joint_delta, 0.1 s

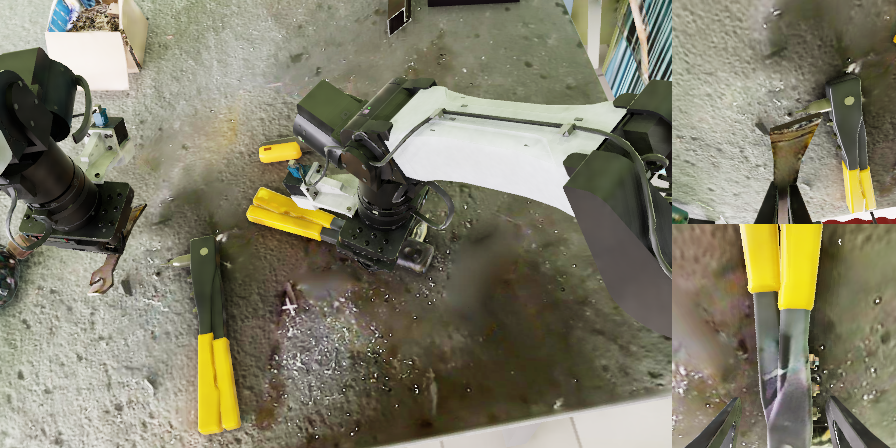R joints 40 129 98 -53 -3 -16, 344 -12 25, 5 11 -99, 83 -56 -2, 63. L joints -4 111 90 -69 0 13, 365 282 105, 0 1 -100, -30 -95 -1, 9. Camera 3 -3 718, 48 5 -88, -15 -98 -14

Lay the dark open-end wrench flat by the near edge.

R499465539448506504501 L469485481504500554491
